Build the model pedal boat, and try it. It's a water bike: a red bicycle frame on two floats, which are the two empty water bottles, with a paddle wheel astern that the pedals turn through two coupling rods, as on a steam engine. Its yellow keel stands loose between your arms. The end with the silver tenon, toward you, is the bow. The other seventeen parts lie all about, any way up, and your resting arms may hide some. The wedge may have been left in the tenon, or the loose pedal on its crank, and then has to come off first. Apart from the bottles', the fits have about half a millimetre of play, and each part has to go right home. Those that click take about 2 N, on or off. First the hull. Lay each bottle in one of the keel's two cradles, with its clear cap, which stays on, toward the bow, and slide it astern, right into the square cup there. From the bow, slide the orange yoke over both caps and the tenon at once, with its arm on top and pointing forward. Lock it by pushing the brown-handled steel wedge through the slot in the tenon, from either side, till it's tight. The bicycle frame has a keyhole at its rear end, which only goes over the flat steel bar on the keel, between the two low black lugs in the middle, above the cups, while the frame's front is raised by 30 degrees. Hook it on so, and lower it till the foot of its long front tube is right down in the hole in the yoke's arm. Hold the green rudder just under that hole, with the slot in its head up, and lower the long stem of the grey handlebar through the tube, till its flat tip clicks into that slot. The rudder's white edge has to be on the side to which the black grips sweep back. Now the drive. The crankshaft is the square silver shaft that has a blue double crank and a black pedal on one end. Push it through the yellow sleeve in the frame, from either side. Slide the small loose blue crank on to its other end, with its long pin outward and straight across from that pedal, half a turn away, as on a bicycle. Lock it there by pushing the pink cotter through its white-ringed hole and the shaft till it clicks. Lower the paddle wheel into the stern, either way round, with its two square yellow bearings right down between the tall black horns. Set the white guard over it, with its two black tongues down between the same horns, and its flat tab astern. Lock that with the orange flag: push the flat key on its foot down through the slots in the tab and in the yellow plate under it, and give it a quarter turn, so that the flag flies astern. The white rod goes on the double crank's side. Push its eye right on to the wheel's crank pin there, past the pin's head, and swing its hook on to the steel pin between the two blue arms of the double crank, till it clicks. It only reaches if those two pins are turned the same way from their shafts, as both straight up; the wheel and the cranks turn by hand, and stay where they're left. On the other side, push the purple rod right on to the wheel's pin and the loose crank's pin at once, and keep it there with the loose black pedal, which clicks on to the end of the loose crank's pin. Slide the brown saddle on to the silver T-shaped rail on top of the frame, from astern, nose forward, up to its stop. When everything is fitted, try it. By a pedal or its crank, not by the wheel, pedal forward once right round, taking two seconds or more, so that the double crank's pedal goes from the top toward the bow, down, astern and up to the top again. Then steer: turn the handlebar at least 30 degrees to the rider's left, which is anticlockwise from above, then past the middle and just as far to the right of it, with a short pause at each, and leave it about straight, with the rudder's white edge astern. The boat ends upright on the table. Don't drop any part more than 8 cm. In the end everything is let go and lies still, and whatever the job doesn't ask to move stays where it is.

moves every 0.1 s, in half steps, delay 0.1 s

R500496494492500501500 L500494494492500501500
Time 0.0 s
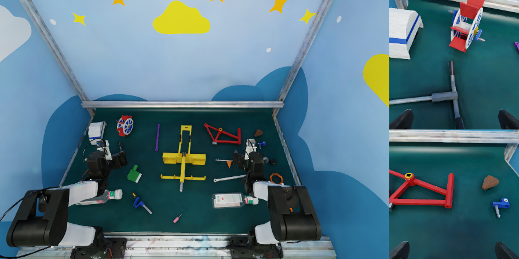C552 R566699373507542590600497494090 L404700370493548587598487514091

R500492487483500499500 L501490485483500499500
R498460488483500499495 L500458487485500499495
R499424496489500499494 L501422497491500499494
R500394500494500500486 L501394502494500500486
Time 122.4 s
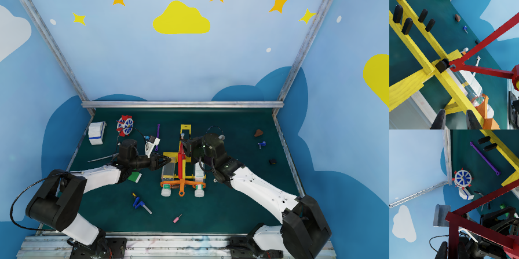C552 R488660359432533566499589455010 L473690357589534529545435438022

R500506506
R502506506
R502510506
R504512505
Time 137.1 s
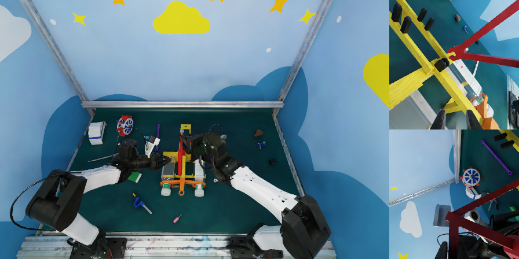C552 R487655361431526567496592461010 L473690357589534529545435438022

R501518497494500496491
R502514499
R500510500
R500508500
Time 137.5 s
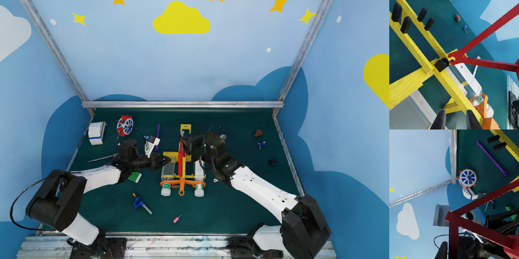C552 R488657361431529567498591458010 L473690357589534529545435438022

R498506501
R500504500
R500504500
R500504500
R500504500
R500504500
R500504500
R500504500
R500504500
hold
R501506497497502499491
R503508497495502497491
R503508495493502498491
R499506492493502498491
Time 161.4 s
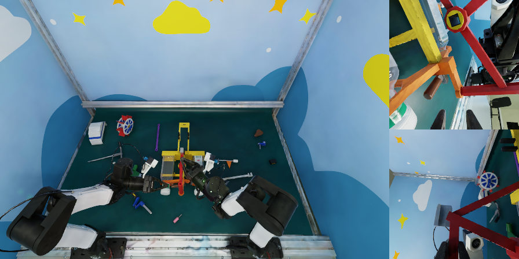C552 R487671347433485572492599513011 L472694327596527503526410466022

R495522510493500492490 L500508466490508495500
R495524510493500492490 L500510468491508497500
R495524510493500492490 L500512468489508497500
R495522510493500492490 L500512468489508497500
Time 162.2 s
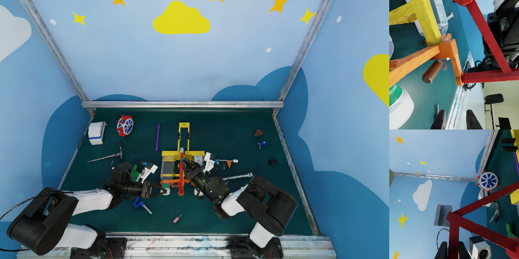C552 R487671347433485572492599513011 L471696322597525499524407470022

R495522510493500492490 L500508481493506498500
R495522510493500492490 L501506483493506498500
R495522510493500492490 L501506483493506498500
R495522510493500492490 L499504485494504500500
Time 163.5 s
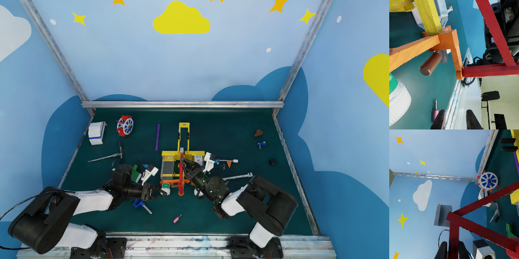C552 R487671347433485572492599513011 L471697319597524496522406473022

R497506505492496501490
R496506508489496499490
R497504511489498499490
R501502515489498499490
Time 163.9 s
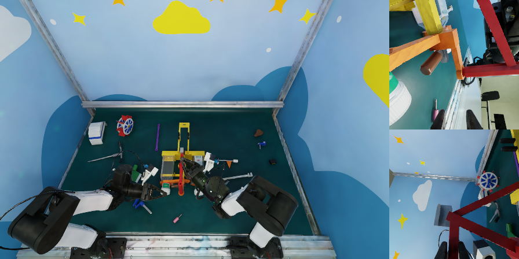C552 R487671347433485572492599513011 L471697319597524496522406473022

R500502513492498501490
R501500510494498500490
R501500508494500500516
R501500508494500500516
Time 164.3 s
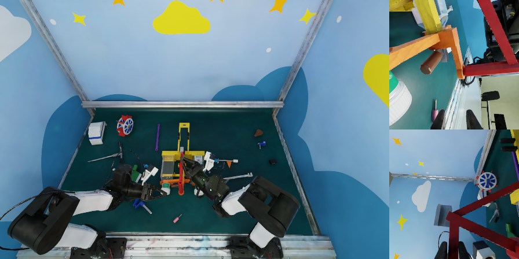C552 R487671348433487573493599511011 L471697319597524496522406473022

R501500508494500502513
R502488506
R502488506
R501488504
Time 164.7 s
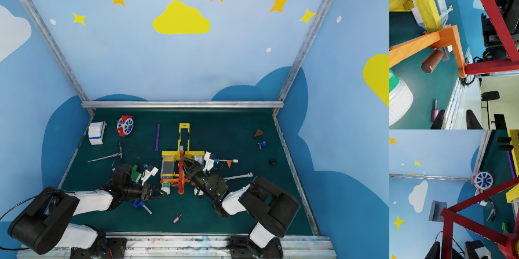C552 R487673348432489573494599509026 L471697319597524496522406473022

R501488504
R501488504
R501488502
R500488500
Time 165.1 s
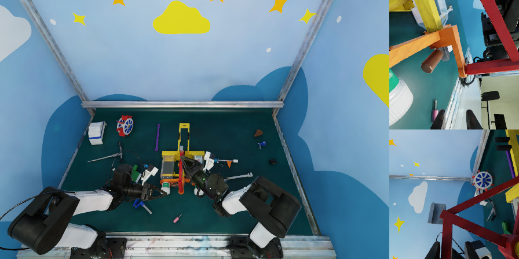C552 R487673349432490573494600507026 L471697319597524496522406473022

R500488500
R500488500
R499488498
R499490498
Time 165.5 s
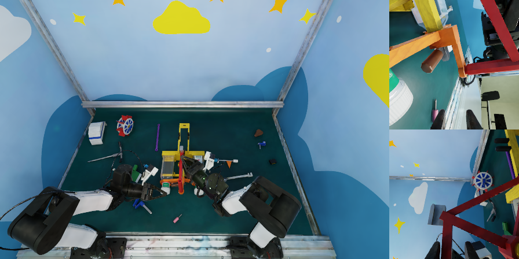C552 R487673349432490573493600507026 L471697319597524496522406473022

R499490498
R499490498
R497490499
R497490499
R499492498
R499496498
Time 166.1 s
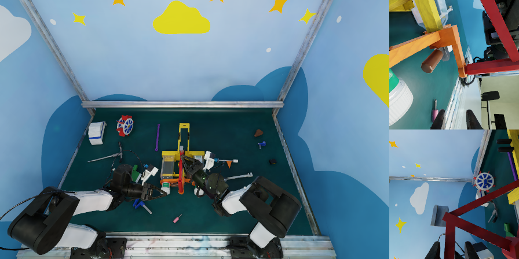C552 R487672349433489573492599508026 L471697319597524496522406473022

hold
hold
hold
hold
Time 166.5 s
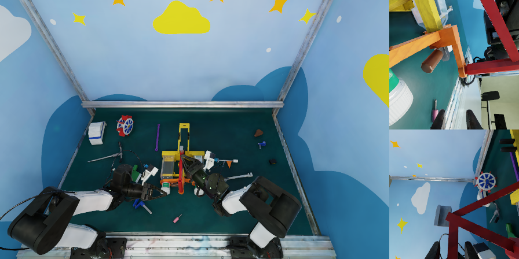C552 R487671349433488573492599509026 L471697319597524496522406473022

R497506499496496487500
R494510500491492478500
R493508498491494480475
R492514501491494486475
R491508497496494495490
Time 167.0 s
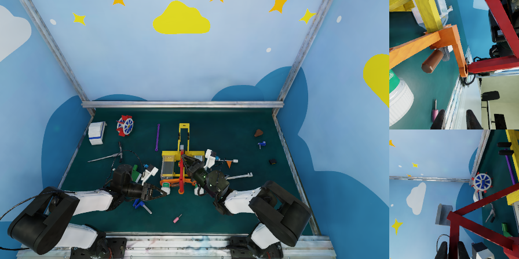C552 R488671349432494573497600506010 L471697319597524496522406473022

R493504498499496496491
R491504499499496496491
R493504498
R494504500
R494504500
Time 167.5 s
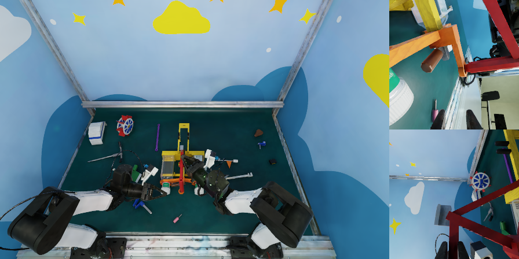C552 R488671349432495573498600505010 L471697319597524496522406473022

R493504498
R491504499
R493504498
R495504497
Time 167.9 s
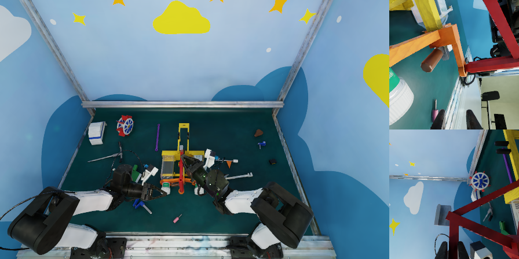C552 R488671349432495573499600505010 L471697319597524496522406473022

R495504497
R497504497
R497504497
R497504497
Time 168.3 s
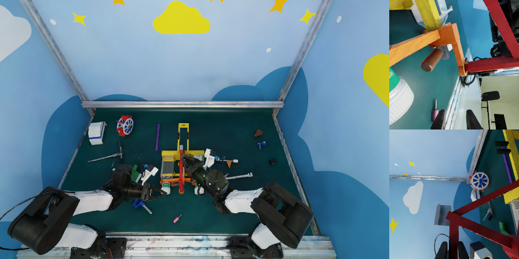C552 R487671350431496573499600505010 L471697319597524496522406473022

R497504497
R497504499
R497504499
R497504499
R497504499
R497504499
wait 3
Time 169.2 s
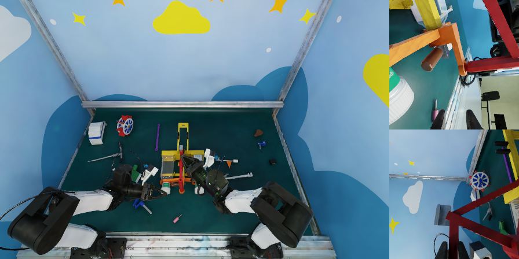C552 R487671350431496572499600505010 L471697319597524496523406473022

hold
R499502503
R500500506499500498491
R500500506
R499500504
R499500504
hold
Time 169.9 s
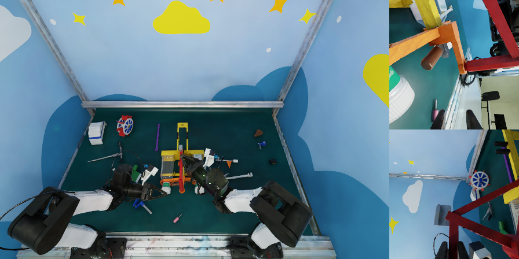C552 R487671350431496572500600505010 L471697319597524496523406473022

hold
hold
hold
hold
hold
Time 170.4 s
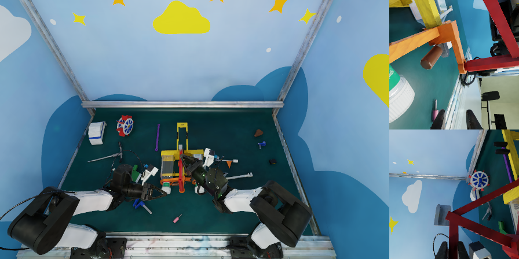C552 R487671350430496572500600505010 L471697319597524496523406473022

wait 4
R503500501504500499491
R504500501506498500491
R503500501506498500491
R502500499506496500491
hold
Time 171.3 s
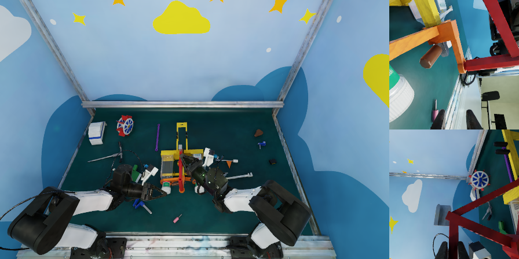C552 R487671350430496571500600506010 L471697319597524496523406473022

hold
R503500497
R503498497
R503498497
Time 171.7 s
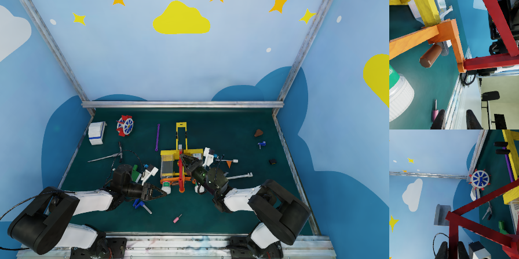C552 R487672350429495570500600506010 L471697319597524496523406473022

R503498497
R503500495
R503498497
hold
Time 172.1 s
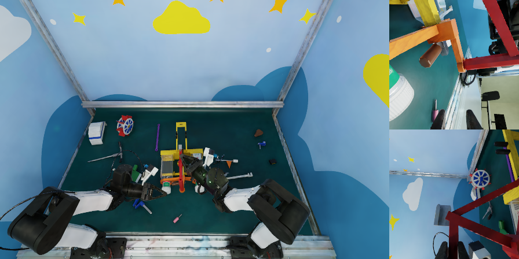C552 R486672350429495570500600507010 L471697319597524496523406473022

hold
hold
hold
R503498501503500501491
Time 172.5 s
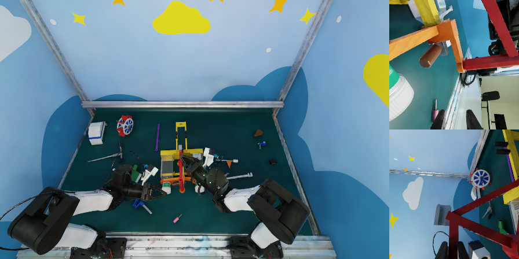C552 R487672350428495570500600508010 L471697319597524496523406473022

R503502501
R502504499
R500508500
R500512500
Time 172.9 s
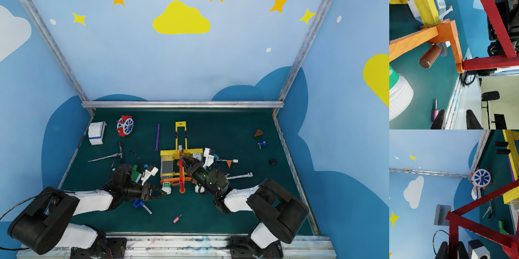C552 R487672349428493569500600509010 L471697319597524496523406473022

R499512503
R499512504
R500510506
R500512506
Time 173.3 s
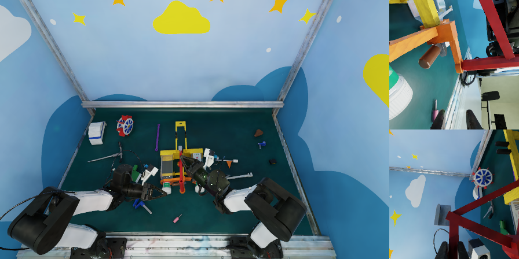C552 R487672349428492569499599511010 L471697319597524496523406473022

R500510506
R500512506
R500510506
R499510504
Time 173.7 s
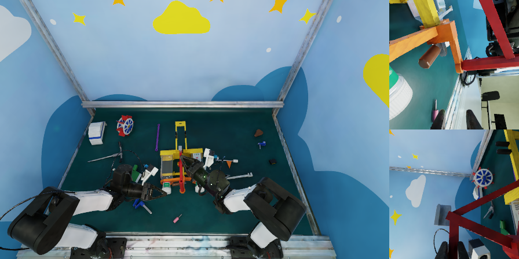C552 R487672349428491569498599511010 L471697319597524496523406473022

R499510504
R499510504
R499510504
R499510504
R499510504
R501508502 L507490502511494509500
R502506499 L513480502523490518500
R501510502494500500491 L520454498531486519500
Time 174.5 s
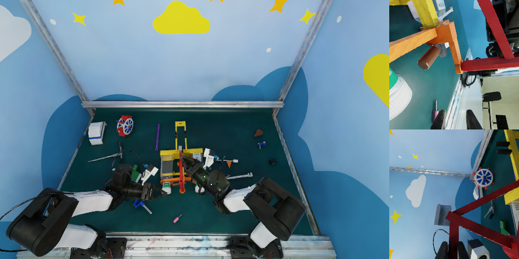C552 R487672349428491569498599511010 L472696319597526498524408470022

R501514504491502499491 L521440500536480520500
R501514504491500499491 L513458508524482515500
R501514504489500499491 L516464510513474521500
R500512506489500499491 L521470508502464527500
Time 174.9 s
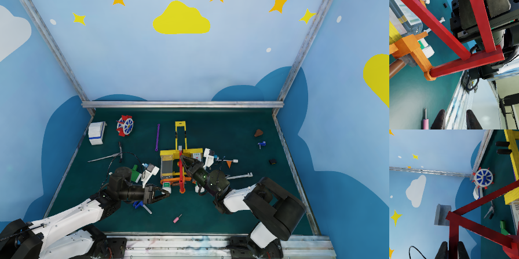C552 R487672349428491569498599511010 L475686316595530508530417453022

R500510506489500499491 L529470499497460530505
R500508506489500499491 L525474507495452529505
R499506504491500499491 L512498517490442533506
R499506503493500498491 L504512518486438536500
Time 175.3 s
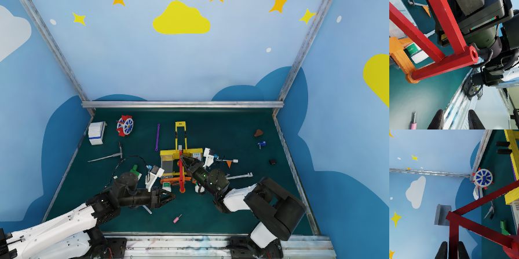C552 R487672350428492569498600509010 L482680311590540518544423455027

R501506502 L495506518493436536505
R500504500 L490500522498434534500
R500504500 L483498518506434532506
L478496516512432530500
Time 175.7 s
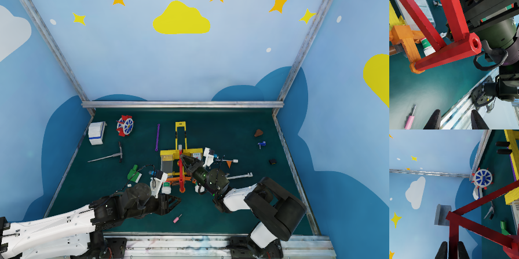C552 R487672350428492569498600509010 L485681308576555535565431468033

L473486513521434525506
R501502497 L471478514526436523500
R503502497 L467470515534438520505
R503502497500500500491 L466464513540442519500
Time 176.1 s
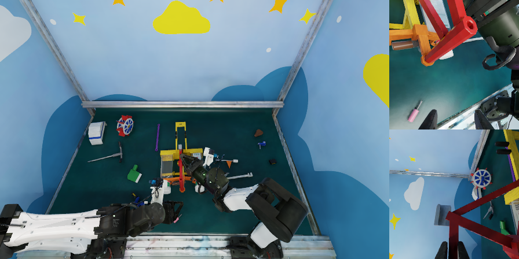C552 R486672351428494569498600507010 L486680304559560554579443478040

R503502497 L468462511545448517505
L468462511551452515500
L472466511554458516506
L476470510554462518500
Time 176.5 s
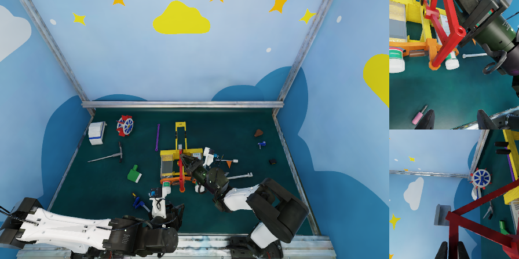C552 R487672351428494569499600507010 L486677301543553573587453483046

L482486514554468523500
L485498518551472528500
L483520531547474535500
L481532538542474539500
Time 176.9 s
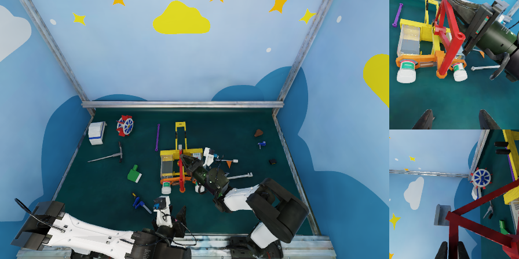C552 R487672350428494569499600507010 L486679301528542587593466486049

L481540544539476542500
L480542549538478545500
L481520540532484534500
L486514536528488529500
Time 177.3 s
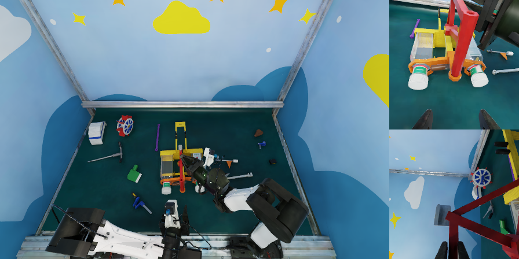C552 R487672350428494569498600508010 L486691305511534593599486494049

L492508532525492525500
L498512532526494527500
L495510529523496526500
L500498527519496519500
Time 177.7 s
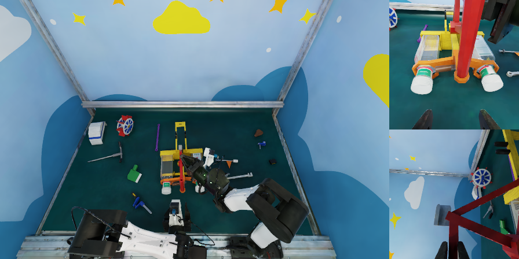C552 R487672350428494569498600508010 L486696309503529596600495499049

L506486525517498513500
L511480526516498510500
L510482524516498510500
L509486522516498511500
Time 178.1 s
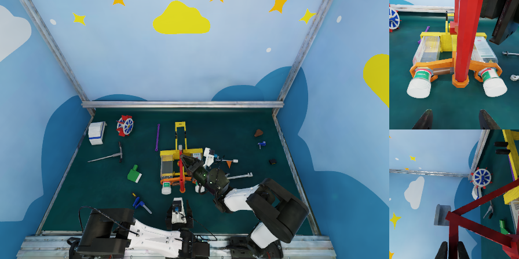C552 R487672350428493569498600508010 L487697312500528596600495501049

L509488520514498512500
L509488520514498512500
L504486518514500512500
L500486513515502514500
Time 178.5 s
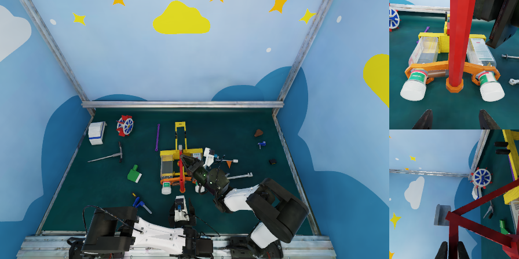C552 R487672350428493569498600508010 L490697314499527596600493503049

L495488510514502517500
L494488508514502517500
L492488509514502517500
L492488509514502517500
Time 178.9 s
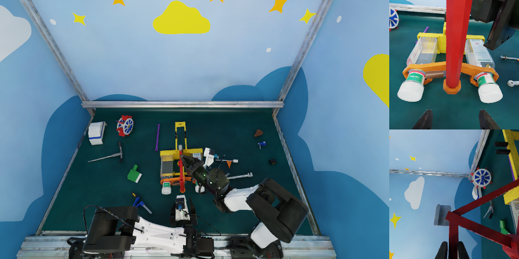C552 R487672350428493569498600508010 L490697314499526596600492503049

L494488508511502515500
L494490506508500512500
L497492503505500509500
L496494501
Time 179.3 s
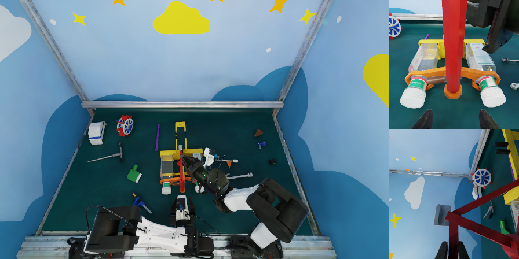C552 R487672350428493569498600508010 L490696315498522598600498502049

hold
hold
hold
hold
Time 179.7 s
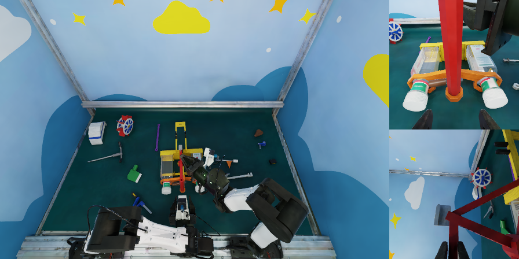C552 R487672350428493569498600508010 L489695315498520598600501502049

hold
L506508511495500497500
L509512522492500496500
L507512529494500496500
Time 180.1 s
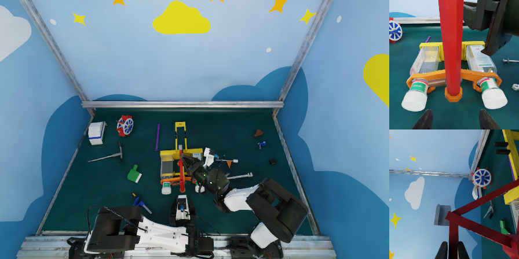C552 R487672350428493569498600508010 L490696316497520598600500503049

L505502528496500495500
L508496518498502494500
L509496514498502494500
L504498513
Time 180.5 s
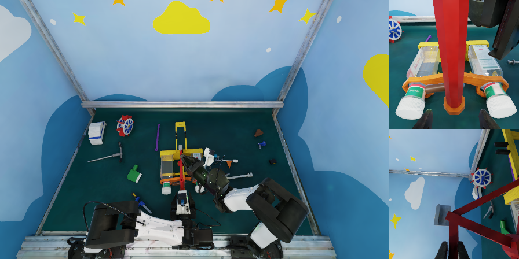C552 R487672350428493569498600507010 L489698320496521598600501504049

L501496515
L498494513
L498494513
L501494510498500494500
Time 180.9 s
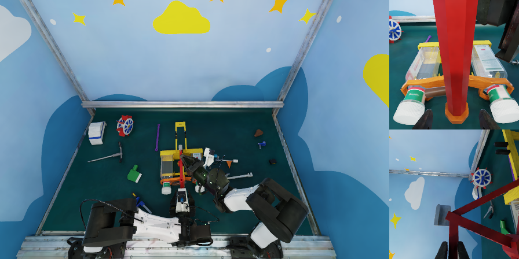C552 R487672350428493569498600507010 L488698323496521598600501504049

L504494505
L507492502
L508492499
L508492499498502494500
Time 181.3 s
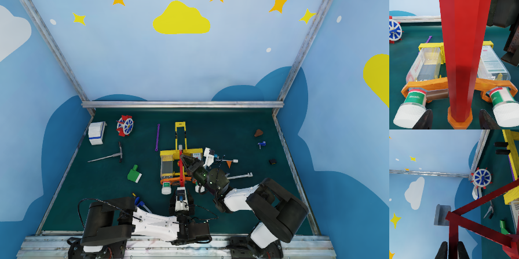C552 R487672350428493569498600507010 L488699324495521598600501504049

L508492499498502494500
L506492500498502494500
L504494501
hold
L500504500
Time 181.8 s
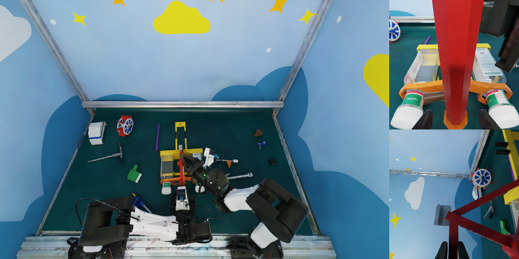C552 R487672350428493569498600507010 L489697324497521598600499504049

L497508499
L496508499
L496508499
L497506499
